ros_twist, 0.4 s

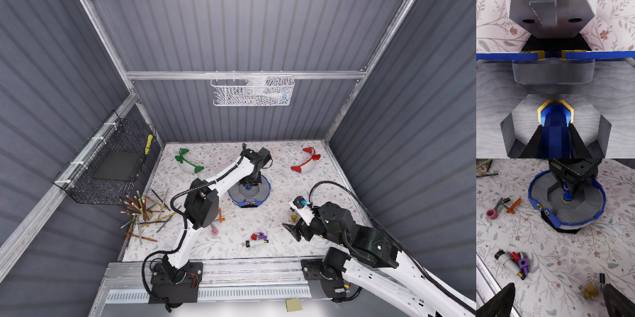R 154 -151 179, 55 54 -64, 70 -72 0, 89. L 351 -2 92, 16 2 -99, 1 -100 -2, 23. Camera -59 56 792, 64 -1 -77, -2 -100 -1

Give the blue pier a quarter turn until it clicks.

right_twist: {linear: {x: 0.000, y: 0.000, z: 0.000}, angular: {x: 0.00, y: 0.00, z: 0.00}}
right_gripper: {position: 0.090}
left_twist: {linear: {x: 0.006, y: 0.000, z: 0.020}, angular: {x: -0.03, y: -0.05, z: 0.00}}
left_gripper: {position: 0.033}
